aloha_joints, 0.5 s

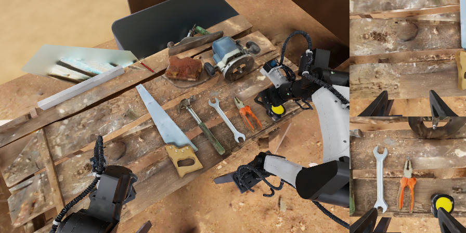R joints -42 69 65 -67 -16 -38, 221 -443 190, 42 0 -91, -1 -100 -1, 82. L joints -46 68 66 -68 -18 -39, 210 168 198, 44 -3 -90, -7 -100 0, 57. Camera 103 23 784, 33 -19 -92, -50 -87 0
[-0.800, 1.188, 1.149, -1.184, -0.306, -0.677, 0.61, -0.727, 1.212, 1.141, -1.165, -0.284, -0.667, 0.87]

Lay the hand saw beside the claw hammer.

[-0.793, 1.168, 1.120, -1.206, -0.313, -0.737, 0.62, -0.727, 1.212, 1.141, -1.165, -0.284, -0.667, 0.88]
